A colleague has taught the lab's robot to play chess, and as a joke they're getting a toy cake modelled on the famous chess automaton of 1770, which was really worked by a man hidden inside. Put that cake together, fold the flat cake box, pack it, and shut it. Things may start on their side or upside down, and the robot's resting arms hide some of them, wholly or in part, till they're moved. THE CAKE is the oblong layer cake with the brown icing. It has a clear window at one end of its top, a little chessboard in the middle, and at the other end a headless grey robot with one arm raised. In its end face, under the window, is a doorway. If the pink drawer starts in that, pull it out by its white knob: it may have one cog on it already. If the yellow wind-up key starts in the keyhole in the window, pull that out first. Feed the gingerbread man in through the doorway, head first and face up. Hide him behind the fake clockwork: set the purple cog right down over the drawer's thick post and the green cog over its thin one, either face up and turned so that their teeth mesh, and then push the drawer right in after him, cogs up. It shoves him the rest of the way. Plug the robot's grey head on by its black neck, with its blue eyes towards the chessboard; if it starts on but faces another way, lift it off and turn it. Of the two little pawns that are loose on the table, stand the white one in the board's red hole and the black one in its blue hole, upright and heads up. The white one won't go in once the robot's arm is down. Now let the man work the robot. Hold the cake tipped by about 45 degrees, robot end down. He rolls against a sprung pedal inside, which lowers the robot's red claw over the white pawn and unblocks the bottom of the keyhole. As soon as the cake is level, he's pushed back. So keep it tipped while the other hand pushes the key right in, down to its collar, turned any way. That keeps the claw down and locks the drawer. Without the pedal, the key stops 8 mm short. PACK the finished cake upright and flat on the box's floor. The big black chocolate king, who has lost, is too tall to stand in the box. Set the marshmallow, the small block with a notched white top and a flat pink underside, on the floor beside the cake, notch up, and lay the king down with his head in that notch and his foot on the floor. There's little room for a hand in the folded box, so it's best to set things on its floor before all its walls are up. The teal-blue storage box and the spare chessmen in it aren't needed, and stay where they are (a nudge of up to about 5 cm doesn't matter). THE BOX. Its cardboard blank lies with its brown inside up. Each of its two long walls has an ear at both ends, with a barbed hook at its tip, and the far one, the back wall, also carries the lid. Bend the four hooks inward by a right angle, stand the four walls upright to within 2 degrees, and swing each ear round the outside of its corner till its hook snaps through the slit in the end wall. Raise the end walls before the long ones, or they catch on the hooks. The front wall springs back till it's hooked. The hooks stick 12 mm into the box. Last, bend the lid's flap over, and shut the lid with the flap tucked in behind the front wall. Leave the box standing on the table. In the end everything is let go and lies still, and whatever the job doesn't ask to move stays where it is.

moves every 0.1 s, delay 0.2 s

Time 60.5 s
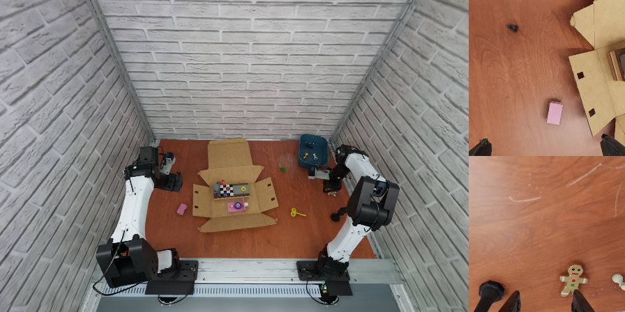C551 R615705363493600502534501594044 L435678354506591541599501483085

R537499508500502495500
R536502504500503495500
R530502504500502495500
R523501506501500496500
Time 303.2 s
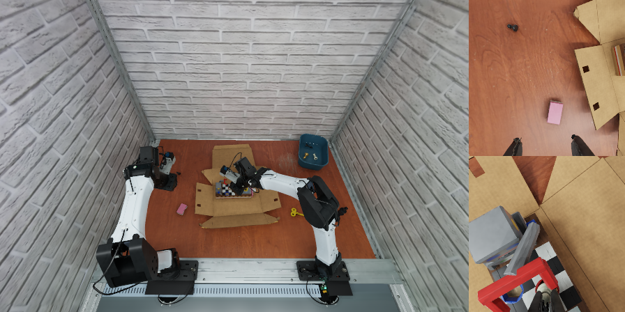C551 R497711369449582527547500588008 L434678354506591541598501482038

R499494502
R499494503
R499494503
R499494503
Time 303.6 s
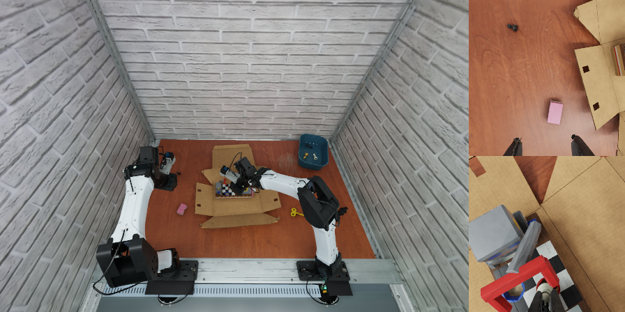C551 R498710368449582527547500588008 L434678354506591541598501482038

R499495503
R499495503502501501500
R499495503503501500500
R499495503503501500500
R499495504503501500500
R499495504503501500500
R499495504503501500500
R499495504503501500500
R499495504503501500500
R499495503503501500500
R498495502
R498495502
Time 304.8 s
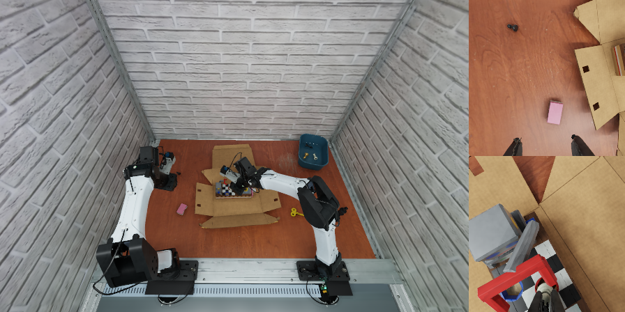C551 R498710369450582528548500588008 L434678354506591541598501482038

R498496501
R498497502
R498497502
R498497501
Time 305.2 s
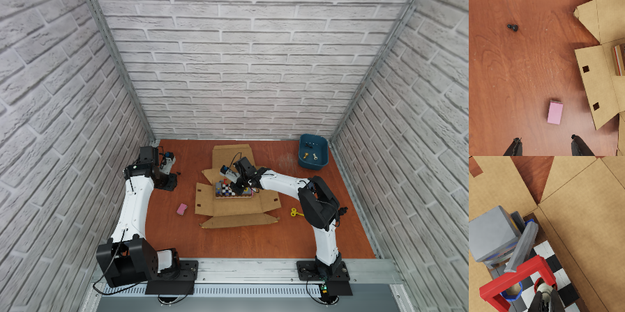C551 R498710369451582529548498588008 L434678354506591541598501482038

R498498501
R498498501
R498498501
R498498501
R498498501
R498498501
R498498501
R498498501
R499498501
R499498501
R499498501
hold
R500502501
R500503501
